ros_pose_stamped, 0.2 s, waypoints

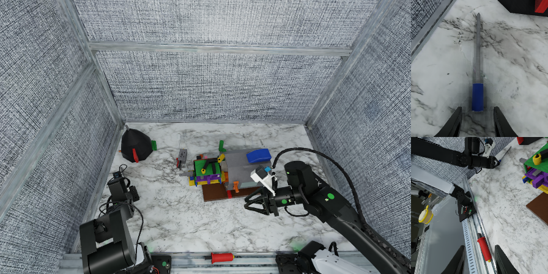R 149 -64 253, -1 90 -44, 77 -28 -58, 35. L 288 432 22, 60 28 -75, 42 -91 0, 38. Camera -92 98 900, 63 -3 -78, -1 -100 3
right_pose: {position: {x: 0.1493, y: -0.0642, z: 0.2534}, orientation: {x: -0.768, y: -0.363, z: -0.222, w: 0.480}}
right_gripper: {position: 0.0348}
left_pose: {position: {x: 0.2880, y: 0.4318, z: 0.0221}, orientation: {x: -0.913, y: -0.201, z: -0.346, w: 0.079}}
left_gripper: {position: 0.0375}

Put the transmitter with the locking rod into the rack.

right_pose: {position: {x: 0.1493, y: -0.0642, z: 0.2532}, orientation: {x: -0.767, y: -0.363, z: -0.222, w: 0.480}}
right_gripper: {position: 0.0352}
left_pose: {position: {x: 0.2980, y: 0.4359, z: 0.0206}, orientation: {x: -0.909, y: -0.200, z: -0.356, w: 0.081}}
left_gripper: {position: 0.0383}
